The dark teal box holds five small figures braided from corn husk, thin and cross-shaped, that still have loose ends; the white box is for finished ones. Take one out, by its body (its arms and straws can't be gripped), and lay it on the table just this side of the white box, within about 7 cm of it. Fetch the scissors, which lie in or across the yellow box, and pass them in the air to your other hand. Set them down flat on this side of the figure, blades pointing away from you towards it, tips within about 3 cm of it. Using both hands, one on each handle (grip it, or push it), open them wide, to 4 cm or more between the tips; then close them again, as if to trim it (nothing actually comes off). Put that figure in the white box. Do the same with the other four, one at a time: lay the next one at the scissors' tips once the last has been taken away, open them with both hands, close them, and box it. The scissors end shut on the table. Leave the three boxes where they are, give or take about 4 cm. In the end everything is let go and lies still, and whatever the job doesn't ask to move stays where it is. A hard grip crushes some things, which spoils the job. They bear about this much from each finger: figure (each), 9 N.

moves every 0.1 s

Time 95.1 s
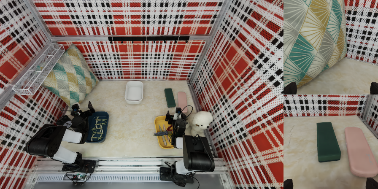C552 R560699362512526596599495489088 L393682369471497596595489528088

R500485502504500500500 L502505497494501500460
R500471504509500499500 L504509494489503500460
R500460506511500499500 L506511488483504500460
R500454507512500499500 L507516485479506500481
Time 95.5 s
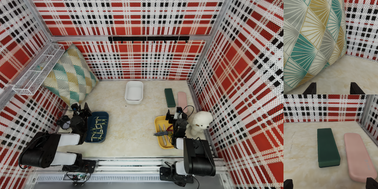C552 R560695362512522597599495489088 L393681368472501596595490528039

R495464503504495495463 L509521484476507501490
R490476498495490490463 L511524485474508501500
R484492487485483484480 L512524484473508500500
R480505479479479480500 L512521481474508500500
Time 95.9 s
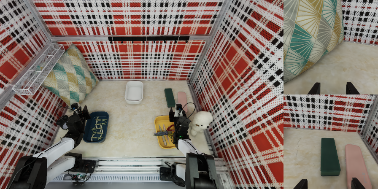C552 R558683361505520598599486498052 L395682363478519596597496523030

R480515472475477478500 L512523477472508500500
R479521469472477478500 L513525474470509500500
R480521467472476477500 L515525470468510500500
R481518466472476476500 L516523467467511499500
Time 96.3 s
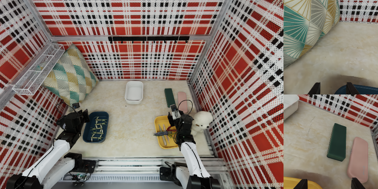C552 R553684353492541591591467523052 L398685356485542590599502515030

R483515463472475475500 L517527462463512500500
R483514460471475474500 L517530458459513500500
R484517457467473473500 L518528453456514500500
R483521454463471471500 L519526448453515500500
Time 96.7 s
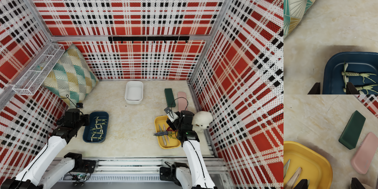C552 R549685346487562577576456548052 L402689349493567574600504505030

R486517452462471468500 L521520444452517500500
R489512448462470466500 L521516442452518500500
R491505447463470465500 L519512448457516500500
R494500448464470464500 L517508454461515500500
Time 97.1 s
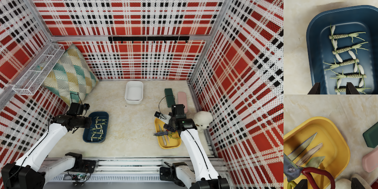C552 R542686336490587549542459581052 L408693338501592539599504489030

R494500451465471464500 L514503472474511500500
R494499453466472465500 L510498488485508500500
R494498459470475469500 L506497494493505500500
R494496464474478472500 L503496496497503500500
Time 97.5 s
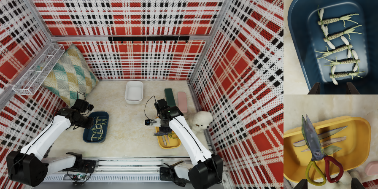C552 R534685326510598518500482598052 L411695334503598520598501480030

R493497477483484481500 L503497496
R489497488490489489500 L502496496
R495497493494494494500 L502497496
R500496495496497496500 L502496496
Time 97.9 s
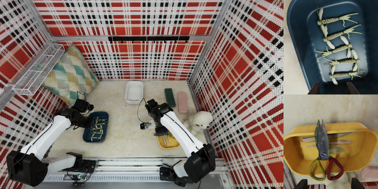C552 R529685324518598511488491599052 L411695334503598520598501480030

R504496494496498497500 L502496496
R504497493496499497500 L502496496
R504497493496499497500 L501497497
R504497493496499497500 L501499497
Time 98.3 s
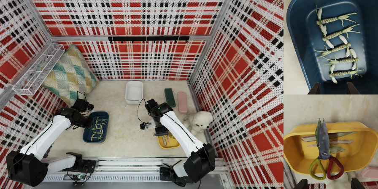C552 R529684324519598511487492599052 L412694334503598520598501479030

R503498494497499498500 L500500498
R502499496498499498500
R501500497
hold
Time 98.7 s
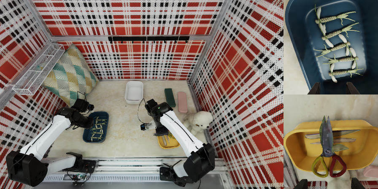C552 R530684323521598508487494599052 L412694333503598519598501478030

hold
hold
hold
R498509505501499502500 L502503505502513500500
R497517509502498503500 L504506510504527500500
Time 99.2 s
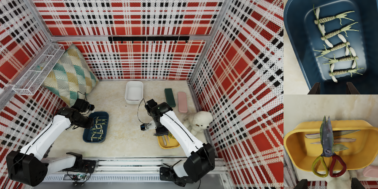C552 R530684323521597508486494599052 L412694333504598519597501476030

R500530510501497504500 L504514515504543500500
R503539508500498504500 L502521520505553501500
R507534503498500502500 L500526521505558501500
R507526499497501501500 L500528521505561502500
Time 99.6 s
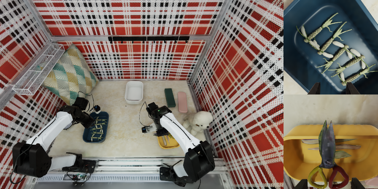C552 R532694323521598507483497598051 L412699339512598516573502432030

R503515499 L499529518504559501500
R502511498 L498530516503557501500
R501508499 L497527513502550500500
R501507498 L498522512502543499500
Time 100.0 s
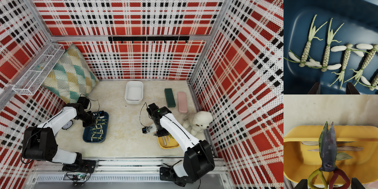C552 R533696323521598506483497598051 L412708343516598507534501406030

R501506498 L498514511501527499500
R501506498 L498509508500513499500
R501505499 L499505505500505498500
R501505499 L499502502
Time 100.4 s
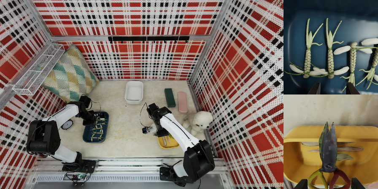C552 R533696323521598506483498599051 L411712345517599503513501401030

R501504499
R500503499
hold
hold
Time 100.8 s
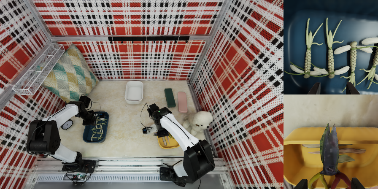C552 R533698322520598505484498599051 L411712346518598503512501401030

hold
hold
hold
hold
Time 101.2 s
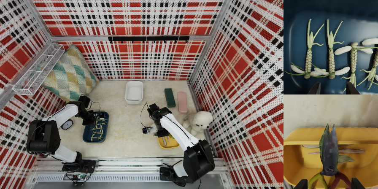C552 R533698323520598505484498599051 L411712346519598503513501401030

hold
hold
L503507504501499500500
L505512510502498500500
L507517509
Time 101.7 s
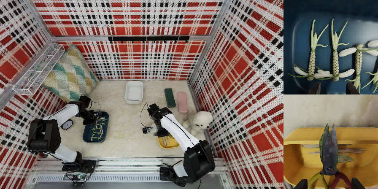C552 R533697323520598505484498599051 L411714348519598505513502401030

L508520504
L508519499
L507517496499500501500
L505514498
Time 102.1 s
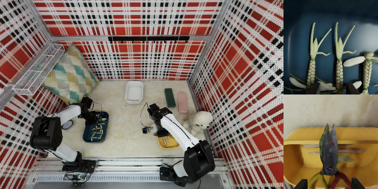C552 R533697323520598505484498599051 L412719348519598505514502401030

L504512498
L504512495498499501500
L504512492497499501500
L503510492497499501500
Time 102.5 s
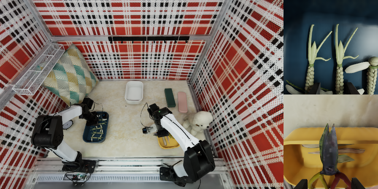C552 R533697323520598505484498599051 L413721349519598505513502401030

L503507493
L502505494
L502505494
L502505494
L502505494
L502505494
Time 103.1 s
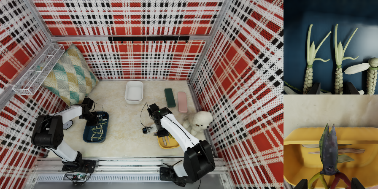C552 R533697323520598505484498599051 L413722349519598504514502401030

L502505494
L501505494
L500505494
L500505494
L500505494
L500505494
L500503496
L500501499499500500500
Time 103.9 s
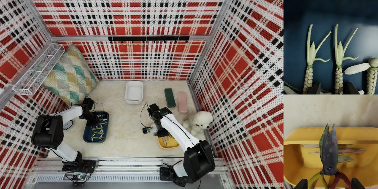C552 R533697323520598505484498599051 L414722349519598505515502401030

L500501496499500500484
L499501493498501501484
L499501495498501501487
L498500496499501502495
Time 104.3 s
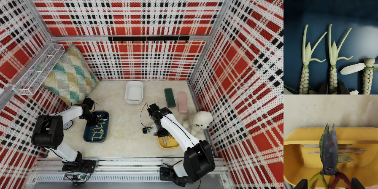C552 R533697323520598505484498599051 L414722348520598504515501401012

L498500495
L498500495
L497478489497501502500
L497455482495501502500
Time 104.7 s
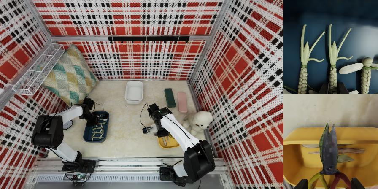C552 R533697323520598505484498599051 L414721346519598502514499401010

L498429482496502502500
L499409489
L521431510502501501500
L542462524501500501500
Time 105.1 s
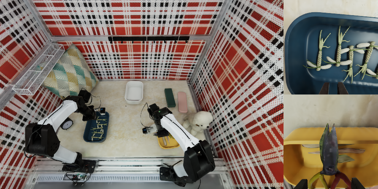C552 R533697323520598505484498599051 L418698349519598506512504401009

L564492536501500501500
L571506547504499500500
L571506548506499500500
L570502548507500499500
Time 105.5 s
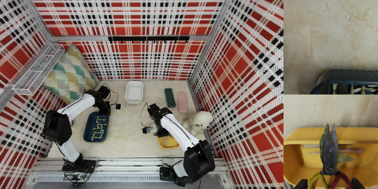C552 R533697322520598505484498599051 L442702360519598504505503400009

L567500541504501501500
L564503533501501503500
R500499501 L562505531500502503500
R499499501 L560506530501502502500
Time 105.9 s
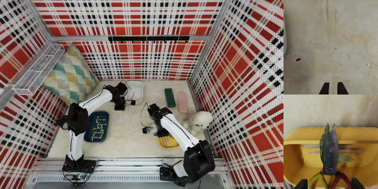C552 R533697322520598505484498599051 L467705371519598505499505400009

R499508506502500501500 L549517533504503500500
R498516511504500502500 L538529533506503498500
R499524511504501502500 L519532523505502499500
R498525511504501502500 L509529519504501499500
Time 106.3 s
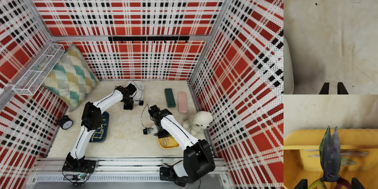C552 R534702322520598505485498599051 L479716377519598505496506400009

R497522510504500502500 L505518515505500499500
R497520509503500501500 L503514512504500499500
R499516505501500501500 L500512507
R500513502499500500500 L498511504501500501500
